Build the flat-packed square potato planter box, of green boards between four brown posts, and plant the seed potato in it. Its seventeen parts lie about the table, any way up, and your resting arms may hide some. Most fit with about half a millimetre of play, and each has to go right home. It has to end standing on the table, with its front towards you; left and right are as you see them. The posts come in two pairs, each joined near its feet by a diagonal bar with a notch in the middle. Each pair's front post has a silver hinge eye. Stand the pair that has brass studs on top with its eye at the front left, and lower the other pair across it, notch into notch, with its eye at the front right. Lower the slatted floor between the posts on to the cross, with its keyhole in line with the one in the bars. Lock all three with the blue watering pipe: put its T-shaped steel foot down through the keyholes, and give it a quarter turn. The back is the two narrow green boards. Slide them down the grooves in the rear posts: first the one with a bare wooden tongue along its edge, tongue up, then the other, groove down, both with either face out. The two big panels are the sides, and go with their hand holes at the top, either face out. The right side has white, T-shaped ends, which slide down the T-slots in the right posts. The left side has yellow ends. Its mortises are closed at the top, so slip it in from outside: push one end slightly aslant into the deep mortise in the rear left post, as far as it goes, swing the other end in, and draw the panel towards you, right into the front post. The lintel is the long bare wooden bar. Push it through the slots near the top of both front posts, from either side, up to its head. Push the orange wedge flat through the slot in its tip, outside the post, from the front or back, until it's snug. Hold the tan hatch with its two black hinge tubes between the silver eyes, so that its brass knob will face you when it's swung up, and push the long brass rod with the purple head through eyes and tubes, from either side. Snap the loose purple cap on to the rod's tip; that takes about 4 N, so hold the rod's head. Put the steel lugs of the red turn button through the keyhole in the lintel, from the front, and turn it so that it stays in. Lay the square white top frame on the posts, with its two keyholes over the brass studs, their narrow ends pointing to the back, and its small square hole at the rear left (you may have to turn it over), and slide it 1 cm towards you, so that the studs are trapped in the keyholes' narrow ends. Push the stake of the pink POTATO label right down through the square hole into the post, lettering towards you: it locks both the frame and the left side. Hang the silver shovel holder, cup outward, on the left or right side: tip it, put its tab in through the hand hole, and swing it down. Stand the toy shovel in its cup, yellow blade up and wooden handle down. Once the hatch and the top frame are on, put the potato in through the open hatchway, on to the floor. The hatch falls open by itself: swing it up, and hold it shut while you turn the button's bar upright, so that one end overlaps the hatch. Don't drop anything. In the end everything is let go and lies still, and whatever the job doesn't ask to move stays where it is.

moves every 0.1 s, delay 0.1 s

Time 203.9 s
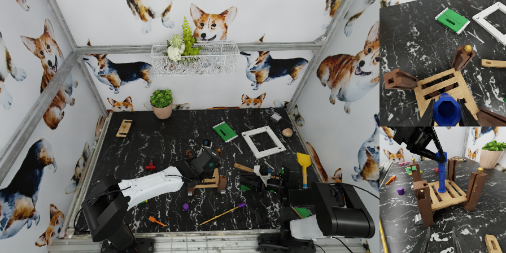C549 R555697343406517530531499595030 L516685357527569567594498465028

L503501499500531501490
L503501498500531501490
L503501497500532501490
L503501496501532501490
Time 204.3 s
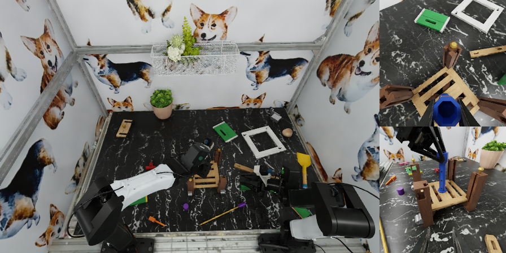C549 R555697343406517530531499595030 L517685357544570557581497441028

L503502495501532501490
L502502494502532501490
L502501494502532501490
L502501494502532501490
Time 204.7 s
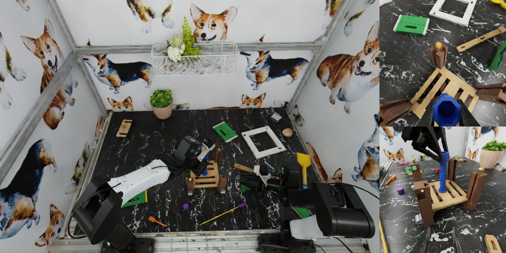C549 R555697343406517530531499595030 L517685357559569542561497421028

L503501494501532502490
L502501494502532502490
L501502493502532502490
L500502493502532501490
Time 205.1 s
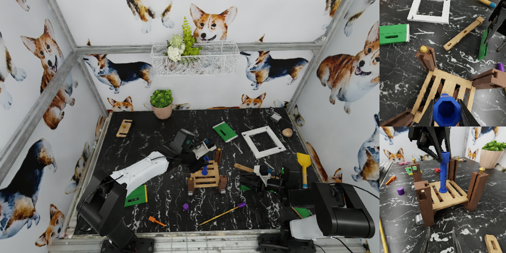C549 R555697343406517530531499595030 L518685357568569524536497407028

L499502492502532501490
L499502492502524501490
L498502493503516501490
L499502493503510502490
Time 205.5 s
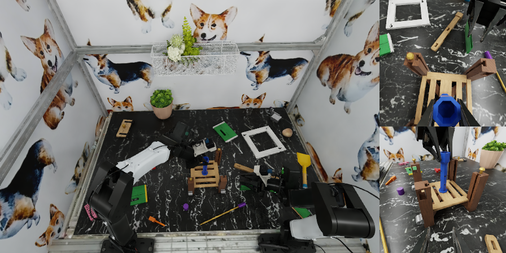C549 R555697343406517530531499595030 L518685357573568507512497401028

L499502495501506502490
L498502496500504502490
L498502496500503501490
L498501497
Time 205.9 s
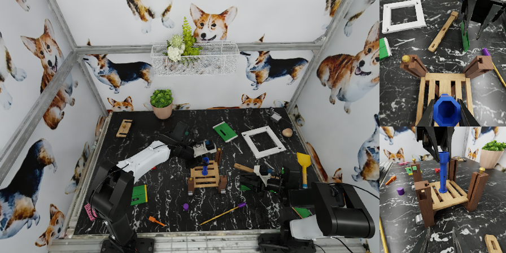C549 R555697343406517530531499595030 L518685356573568505508499400028

L498502497
L498502497
L498502497
L498502497
L498502497
L498502497
L498501497
L499500498499501501490
L500499500499500500490
L499500500499500500514
L499499500499500500511
L499499499499500500510
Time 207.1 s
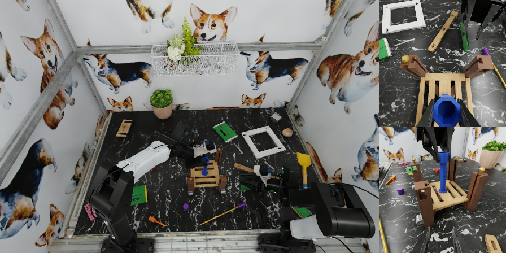C549 R555697343406517530531499595030 L518686356573569504507499400034

L499493499
L500486500502500498500
L500486500503500498500
L500486500503500498500
L500486500502500498500
L500487500502500498500
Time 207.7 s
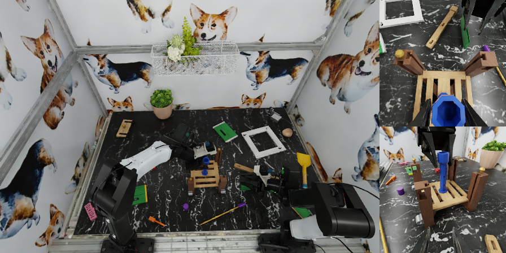C549 R555697343406517530531499595030 L518688356572570503507497400039

L500489500
L500492500
L500496500
L500498500
